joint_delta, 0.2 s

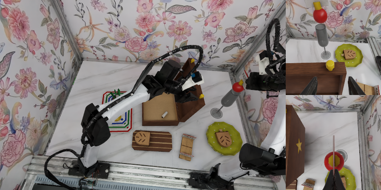R joints -19 94 122 -82 -15 -15, 357 -378 366, 62 6 -78, 2 -100 -6, 1. L joints -46 114 110 -28 35 18, 314 -164 302, 7 -90 -42, -100 -8 0, 48. Camera -101 41 899, 54 4 -84, 9 -100 2

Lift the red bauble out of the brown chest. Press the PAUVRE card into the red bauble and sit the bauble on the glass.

R493489462550517508499 L498513503512490498499
